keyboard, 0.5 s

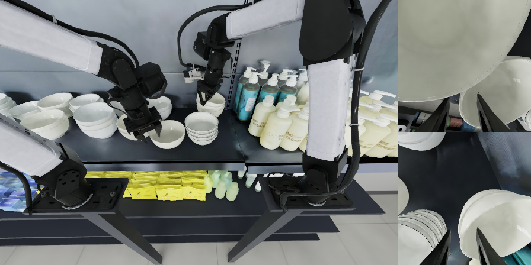R 30 280 518, -19 97 12, 49 -1 87, 37. L -156 330 348, 10 98 14, 84 -16 51, 39. Camera 389, 1 66 75, 100 -2 0

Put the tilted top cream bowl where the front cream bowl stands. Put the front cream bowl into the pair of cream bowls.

R> x37 L> x39
